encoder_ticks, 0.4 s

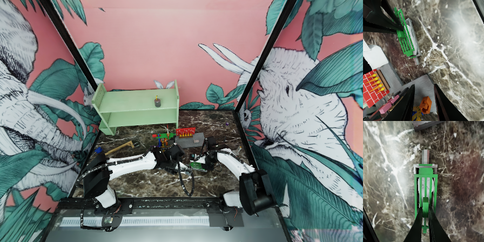R joints 15 79 45 -48 -13 -63, 215 -204 51, 5 24 -97, 98 -18 0, 9. L joints -61 98 69 -36 0 60, 196 -48 92, 19 -37 -91, -83 44 -35, 35. Camera -106 -46 891, 63 -2 -77, -1 -100 2
2224,2945,2554,1498,1900,1330,9,1354,3167,2837,1637,2046,2732,35

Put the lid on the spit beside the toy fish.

2235,2969,2535,1541,1906,1340,0,1354,3167,2837,1637,2048,2732,35
